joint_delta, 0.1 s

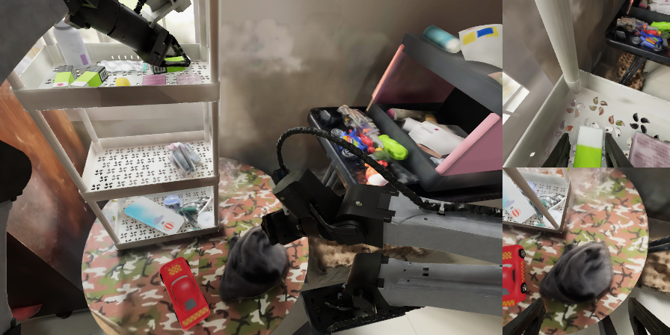R joints 47 50 25 -34 18 28, 184 -186 251, 54 14 -83, 24 -97 -1, 80. L joints -25 124 146 -66 29 26, 447 9 517, 36 -71 -60, -89 -45 -1, 35. Camera -89 -7 745, 66 -22 -72, -21 -97 10

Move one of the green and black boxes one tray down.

R500500500500500500501 L501481481503504497492
